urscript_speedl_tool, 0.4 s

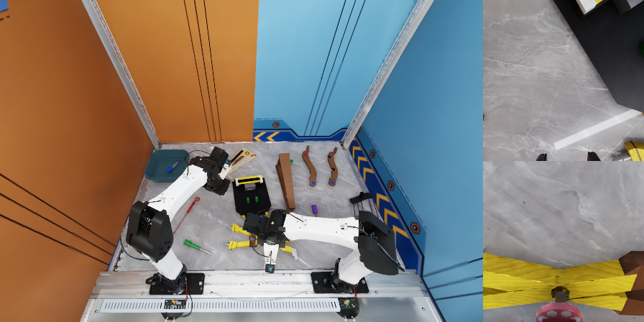R 101 814 271, 3 98 21, -99 1 13, 21. L -103 735 456, 10 97 24, 91 1 -42, 26. Camera 876, -1 76 64, 100 1 0

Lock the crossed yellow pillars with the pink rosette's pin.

speedl(in_tool([0.004, -0.001, 0.001, -0.05, 0.00, -0.05]), a=5) # right
rq_move(255) # right
speedl(in_tool([0.000, 0.000, 0.000, 0.00, 0.00, 0.00]), a=5) # left
rq_move(186) # left
